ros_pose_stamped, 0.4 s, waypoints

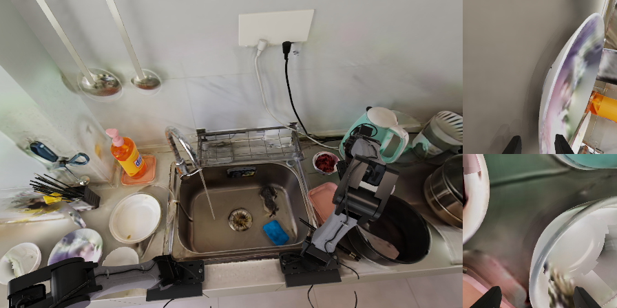R 270 -466 83, -1 -36 -93, -11 -93 36, 65. L 0 554 36, 78 15 -61, 59 15 79, 31. Camera -141 26 902, 57 -3 -82, -9 -100 -3
right_pose: {position: {x: 0.2705, y: -0.4665, z: 0.0833}, orientation: {x: 0.981, y: -0.055, z: 0.004, w: 0.184}}
right_gripper: {position: 0.0650}
left_pose: {position: {x: 0.0000, y: 0.5541, z: 0.0365}, orientation: {x: 0.561, y: 0.700, z: 0.334, w: 0.288}}
left_gripper: {position: 0.0313}

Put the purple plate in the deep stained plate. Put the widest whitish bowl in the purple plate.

right_pose: {position: {x: 0.2663, y: -0.4681, z: 0.0673}, orientation: {x: 0.983, y: -0.049, z: -0.004, w: 0.177}}
right_gripper: {position: 0.0660}
left_pose: {position: {x: 0.0108, y: 0.5632, z: 0.0325}, orientation: {x: 0.564, y: 0.697, z: 0.347, w: 0.274}}
left_gripper: {position: 0.0318}
